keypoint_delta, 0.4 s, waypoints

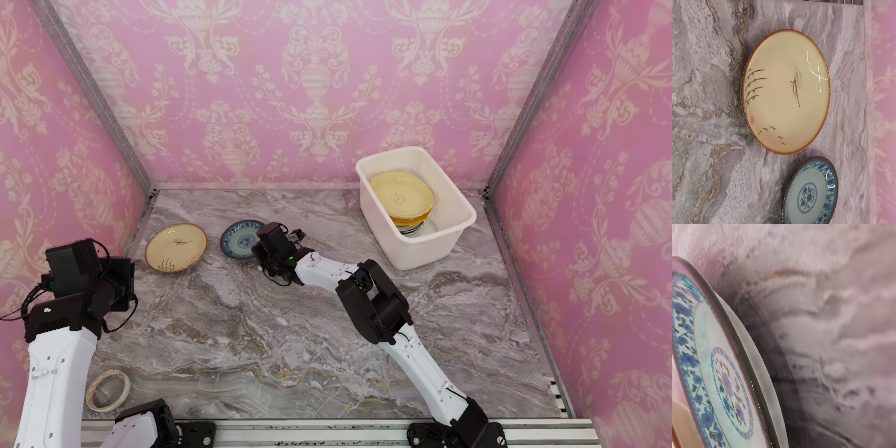R -218 862 582, -56 61 56, 43 79 -43, 7. L -439 654 386, -22 68 69, 8 -70 71, 29. Camera 883, 0 78 62, 100 0 0

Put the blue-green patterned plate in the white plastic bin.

R519438502503494507495485514 L500500500500497503500503497
